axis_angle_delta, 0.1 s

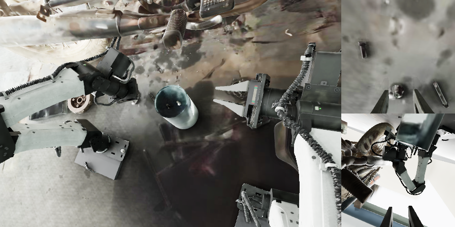R 198 -100 244, -3 99 -14, -94 -7 -32, 22. L 194 239 24, 14 3 -99, 42 -91 3, 34. Camera 49 -192 712, 16 37 -92, 33 -90 -30

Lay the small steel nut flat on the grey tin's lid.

right position: 0.0 0.0 0.0; gripper: 2.2
left position: -0.3 0.1 -0.1; rotation: 0.51 0.83 0.21 0.7; gripper: 3.3
